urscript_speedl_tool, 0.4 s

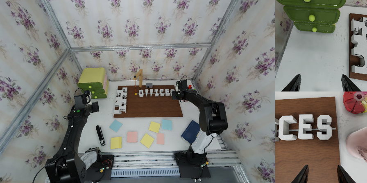R 314 770 589, 1 83 56, 100 1 -3, 47. L -335 680 441, -12 71 70, 99 0 16, 68. Camera 866, -1 77 64, 100 2 0

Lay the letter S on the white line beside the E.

speedl(in_tool([-0.085, -0.007, -0.084, 0.03, 0.27, -0.05]), a=5) # right
rq_move(133) # right
speedl(in_tool([0.000, 0.000, 0.000, 0.00, 0.00, 0.00]), a=5) # left
rq_move(74) # left
